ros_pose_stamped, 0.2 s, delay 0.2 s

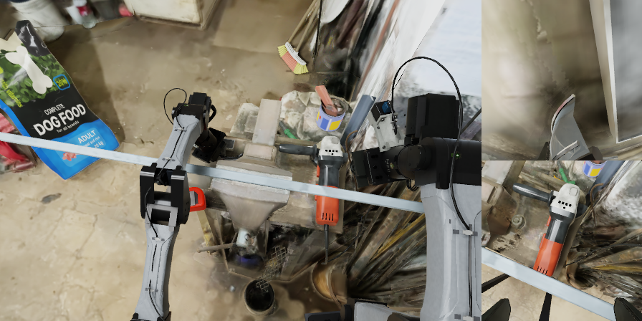R 287 -263 313, 48 2 -88, 12 -99 4, 85. L 505 65 11, 1 -35 -94, 80 -56 21, 18. Camera -24 28 906, 50 -2 -87, -7 -100 -1
right_pose: {position: {x: 0.2869, y: -0.2630, z: 0.3130}, orientation: {x: 0.967, y: 0.063, z: 0.247, w: 0.004}}
right_gripper: {position: 0.0854}
left_pose: {position: {x: 0.5049, y: 0.0655, z: 0.0114}, orientation: {x: 0.879, y: 0.443, z: -0.077, w: 0.160}}
left_gripper: {position: 0.0183}

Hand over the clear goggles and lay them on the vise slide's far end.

right_pose: {position: {x: 0.3144, y: -0.2046, z: 0.3167}, orientation: {x: 0.901, y: 0.315, z: 0.298, w: 0.001}}
right_gripper: {position: 0.0717}
left_pose: {position: {x: 0.5274, y: 0.0689, z: 0.1418}, orientation: {x: 0.893, y: 0.376, z: 0.026, w: 0.245}}
left_gripper: {position: 0.0113}
